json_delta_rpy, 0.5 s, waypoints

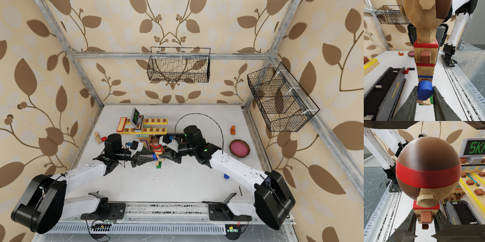R 209 20 234, 5 93 -36, 100 -5 -1, 31. L 210 71 194, 1 -99 -14, -100 -1 0, 30. Camera -112 -76 867, 63 1 -78, 1 -100 0

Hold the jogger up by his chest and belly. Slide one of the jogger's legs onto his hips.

{"right": {"position": {"x": -10.1, "y": 11.9, "z": 22.0}, "rotation": {"roll": 3.7, "pitch": -3.3, "yaw": 3.2}, "grip": 0.06}, "left": {"position": {"x": -7.9, "y": -18.1, "z": 8.0}, "rotation": {"roll": -2.8, "pitch": -3.9, "yaw": -7.1}, "grip": 0.06}}
